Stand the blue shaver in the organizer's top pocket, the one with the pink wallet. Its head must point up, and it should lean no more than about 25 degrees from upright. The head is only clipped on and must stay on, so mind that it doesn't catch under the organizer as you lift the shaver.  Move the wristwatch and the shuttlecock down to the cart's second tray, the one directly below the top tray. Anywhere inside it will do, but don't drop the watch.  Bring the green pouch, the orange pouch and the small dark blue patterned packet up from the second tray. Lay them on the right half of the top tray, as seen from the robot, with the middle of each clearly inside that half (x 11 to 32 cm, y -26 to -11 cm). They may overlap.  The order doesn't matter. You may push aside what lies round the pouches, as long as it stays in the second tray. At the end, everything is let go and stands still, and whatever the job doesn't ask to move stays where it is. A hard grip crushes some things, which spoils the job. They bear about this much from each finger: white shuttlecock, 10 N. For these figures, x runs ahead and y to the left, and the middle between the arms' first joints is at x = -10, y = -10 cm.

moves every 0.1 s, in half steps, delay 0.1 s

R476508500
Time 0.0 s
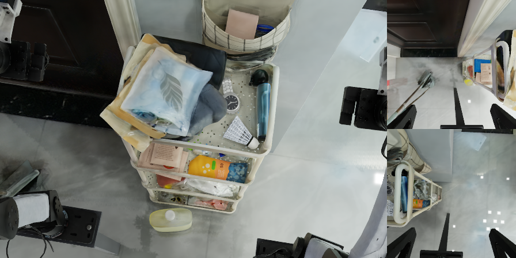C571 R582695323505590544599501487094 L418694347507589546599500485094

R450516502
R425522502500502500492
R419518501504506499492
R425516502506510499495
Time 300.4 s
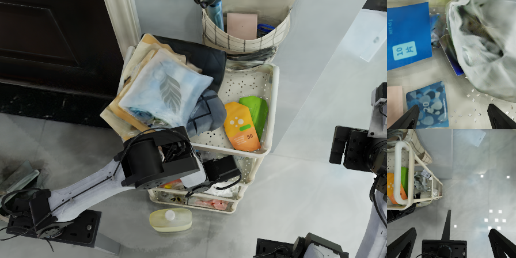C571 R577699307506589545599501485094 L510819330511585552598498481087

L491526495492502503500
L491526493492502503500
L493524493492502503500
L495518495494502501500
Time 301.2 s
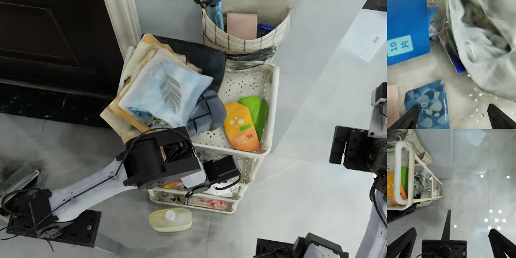C571 R577699307506589545599501485094 L510821330511586550598498481087

L493512497
L493512497
L493510497
L493510497
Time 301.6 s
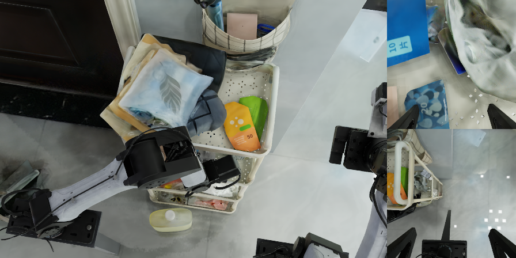C571 R577699307506589545599501485094 L510822330512586550598498480087

L493510495
L493510495
L493508497
L493508497
L493508495
L493508495
L493508495
L493508495
L497508494
L503508493
L507508495496498501494
L511508492496498499494
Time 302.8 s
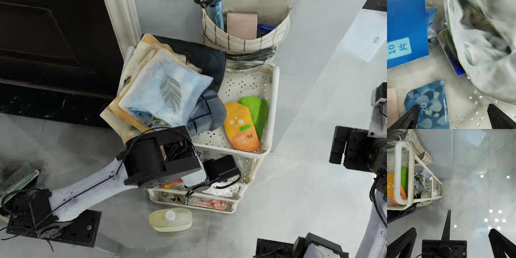C571 R577699307506589545599501485094 L510822330511586551598499480086

L511506490493496497488
L512508488493496497488
L512508486493494497488
L512508486493494497488
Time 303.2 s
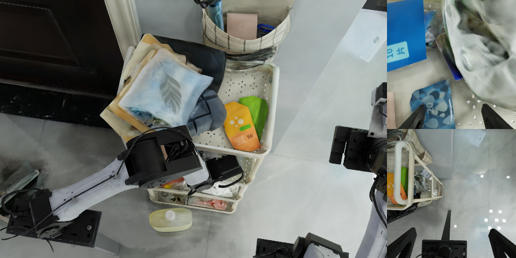C571 R577699307506589545599501485094 L511822331510585551598500481071

L510508484493494497488
L508508485493494497490
L509508482493496497492
L509508482491496497500
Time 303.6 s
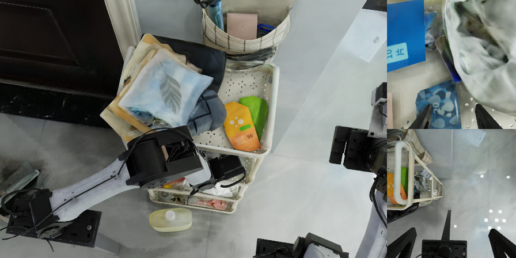C571 R577699307506589545599501485094 L512822332509585552599500483055

L509508482491498497500
L509508482491498497500
L506498485493498497500
L502490488496498499500
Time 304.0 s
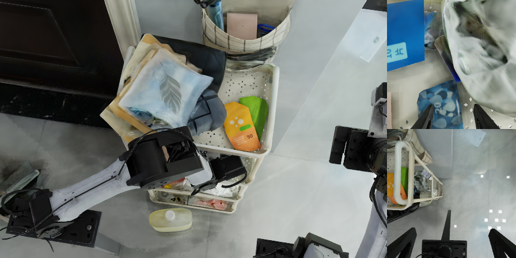C571 R577699307506589545599501485094 L512822332508585552599500484052

L498482488498500500507
L494474489500502500507
L488474490502502502514
L483472493503502504510
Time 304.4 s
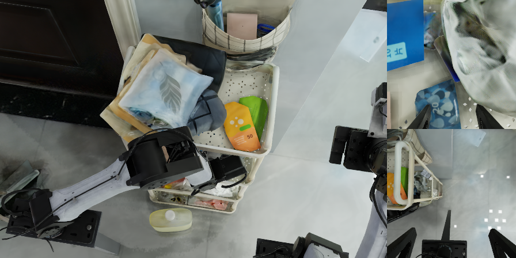C571 R577699307506589545599501485094 L512822331509585552599500484060

L485472496504500501516
L488468500506500501511
L498466502506500499506
L509464505506500497500
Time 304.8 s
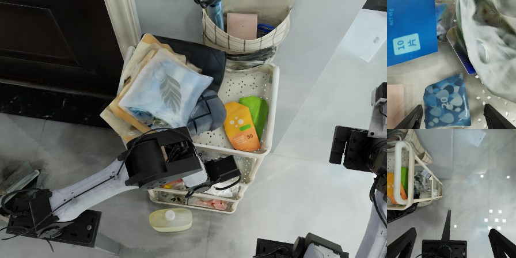C571 R577699307506589545599501485094 L508822330507586551599502484078

L511464506506500497500
L511464506506500497500
L511464506506500497500
L511464506506500497500
L513464508506500497500
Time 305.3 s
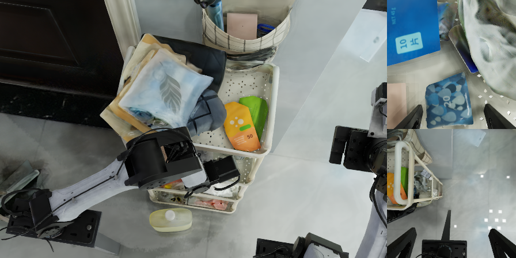C571 R577699307506589545599501485094 L507822330506586551599502484078

L518468509505500495500
L513478506506500497500
L503492504
hold
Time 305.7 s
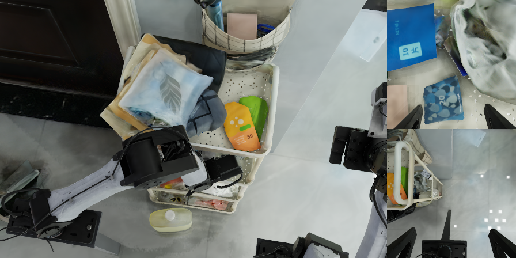C571 R577699307506589545599501485094 L509818331509585552599500484078

L496502503
hold
hold
L498504500
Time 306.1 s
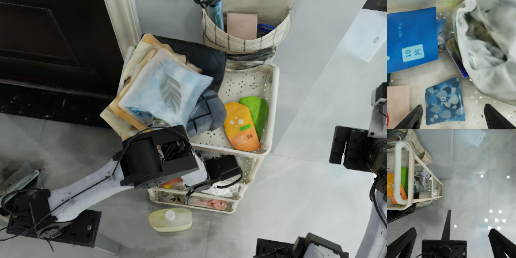C571 R577699307506589545599501485094 L509818331508584553599501484078

L498504500
L498504500
L500504498
L500504498
L500504498
L492510501
L486516502496498501500
L484522502
L484528499494500501500
L483530497494500501500
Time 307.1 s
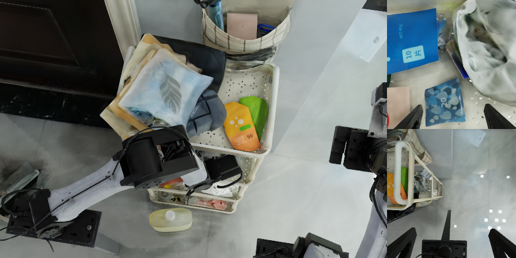C571 R577699307506589545599501485094 L509818332508584554599501484078

L485532494492500501500
L489534494492500501500
L493532493492500501500
L497526494494500499500
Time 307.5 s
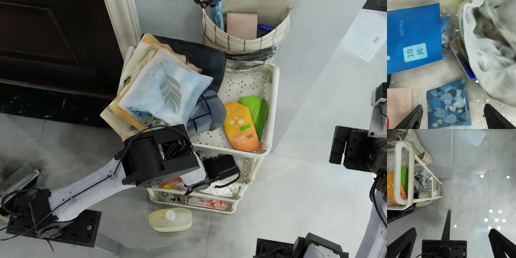C571 R577699307506589545599501485094 L507820332506584553599502485078

L501518496494500499500
L503518493493502497500
L503524493491502497500
L501524492491502497500
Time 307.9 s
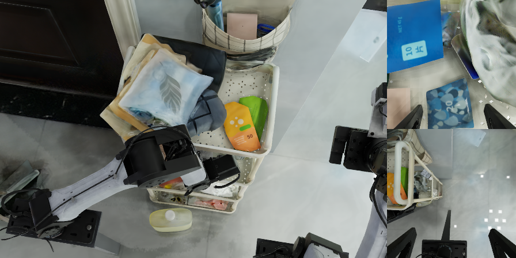C571 R577699307506589545599501485094 L507821332506585553599502485078

L499522492491500497500
L501518494493500497500
L501516496493500497500
L501516496493500497500
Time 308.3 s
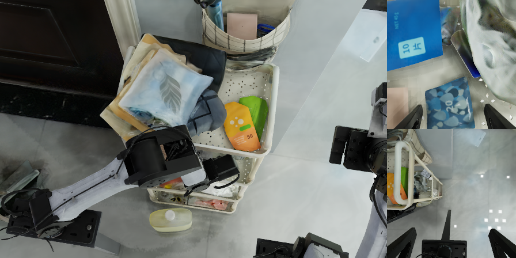C571 R577699307506589545599501485094 L507822331506585552599502484078

L501516496493500497500
L499514496
L497512494
L495512493
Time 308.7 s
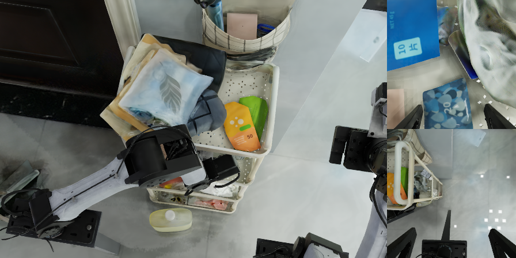C571 R577699307506589545599501485094 L508823332508586551599500484078

L495512495
L495512495
L493512495
L493512495
L493510495
L493510495
L493512495
L493512495
L491512495496500501495
L489510496496500501495
L487510496496500501494
L487510494496500501494
L485510494496500501494
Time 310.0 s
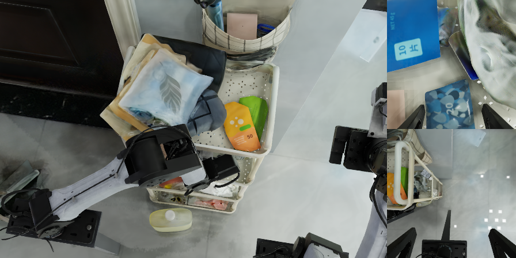C571 R577699307506589545599501485094 L508823332508585552599501484072

L485512494496500501494
L487512492496500501494
L487510492494500501494
L489510492494500501494
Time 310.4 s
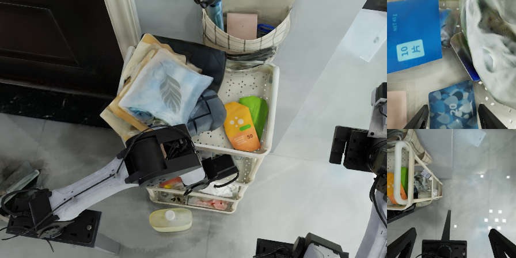C571 R577699307506589545599501485094 L507823332508585552599501484063

L489512492494500501494
L488510490494500501494
L490510489494500501495
L490510489494500501495
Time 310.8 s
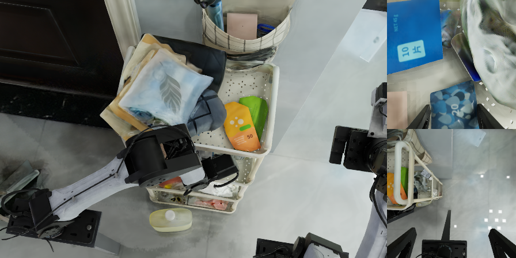C571 R577699307506589545599501485094 L507823332508585552599501484059

L490510489494500501507
L490510489494500501500
L490510489494500501500
L490510489494500501500
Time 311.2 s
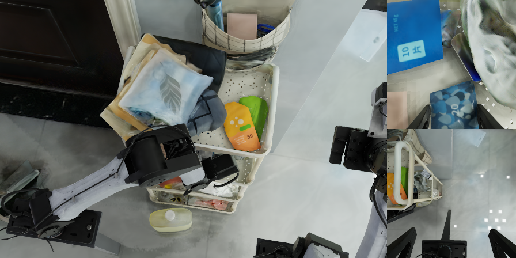C571 R577699307506589545599501485094 L507823332508585553599501484058

L490510489494500501500
L490510489494500501500
L490510489494500501500
L490510489494500501500
L490510489494500501500
L490510489494500501500
L490510489494500501500
L490510489494500501500
L490510489494500501500
L490510489494500501500
L490510489494500501500
L490510489494500501500
L493504491
L493496491496500503500
L495486491500500502500
L496478488
L500464486506502501500
L501454484508502501500
L510438484514504498500
L521422491519506495500
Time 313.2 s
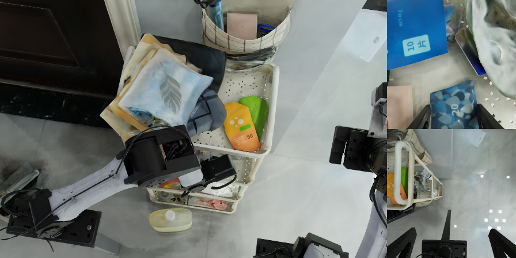C571 R577699307506589545599501485094 L505822330507585552599502484058

L530412497525508492500
L535408505529508491500
L534420513525504492500
L531434517521502493500
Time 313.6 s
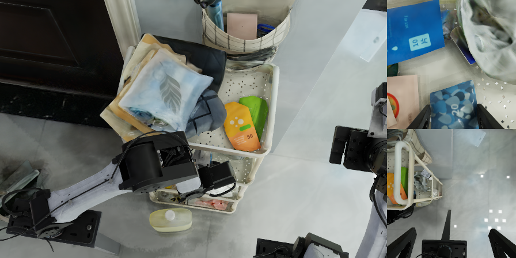C571 R577699307506589545599501485094 L506817327510583555598502479058

L525444518519500493500
L521448517517500493500
L523450517515500494500
L521450515515500494500
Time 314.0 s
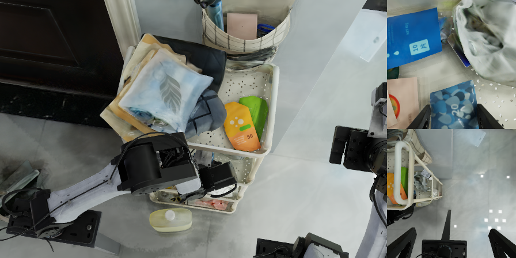C571 R577699307506589545599501485094 L506816328510582557598503479058

L522454513513500494500
L513468508510500496500
L505488503
L496502501
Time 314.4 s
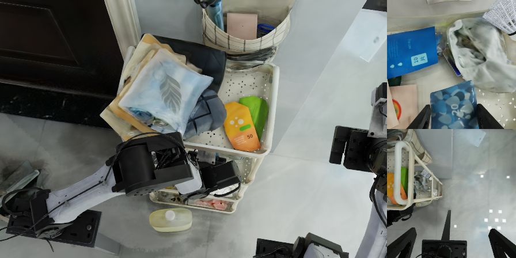C571 R577699307506589545599501485094 L510809329513578562598501479058

L494506499
L496506499
L495506497
L498506498
L496506499
L496506499
L498506498
L498506498
L498506498
L498492476500506500500
L501480455504512499500
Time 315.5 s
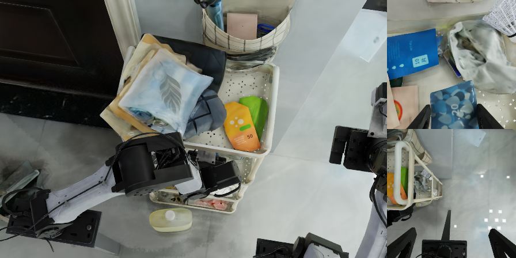C571 R577699307506589545599501485094 L509809330513577562598501479058

L506464432506516497500
L523440428509518491500
L533436450508512487500
L525436452506508487500
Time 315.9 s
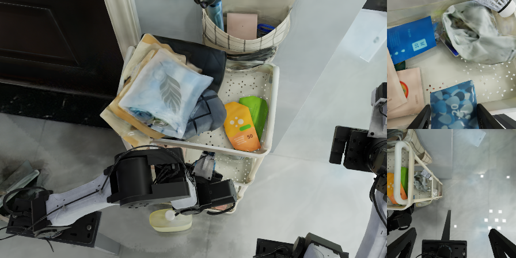C571 R577699307506589545599501485094 L507807318517577561595505468058

L514444445503506491500
L501448441501504496500
L502436421499506496500
L498426409497506496500
